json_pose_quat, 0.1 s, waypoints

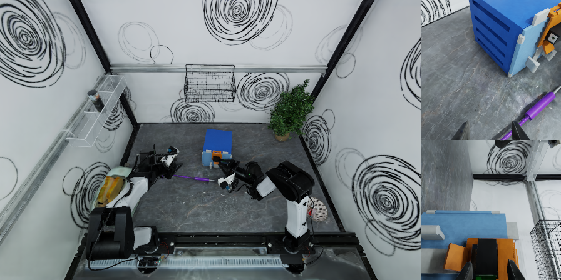R 352 -5 117, 54 84 -1, 1 1 100, 34. L 343 215 138, 61 -54 -57, -66 -75 0, 38. Camera -126 52 888, 64 0 -77, 0 -100 1
{"right": {"position": [0.352, -0.005, 0.117], "rotation": [0.199, 0.203, 0.681, 0.676], "gripper": 0.034}, "left": {"position": [0.343, 0.215, 0.138], "rotation": [0.163, 0.831, -0.312, 0.431], "gripper": 0.038}}

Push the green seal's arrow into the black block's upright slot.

{"right": {"position": [0.332, -0.045, 0.117], "rotation": [0.217, 0.223, 0.676, 0.668]}, "left": {"rotation": [0.165, 0.829, -0.311, 0.435]}}
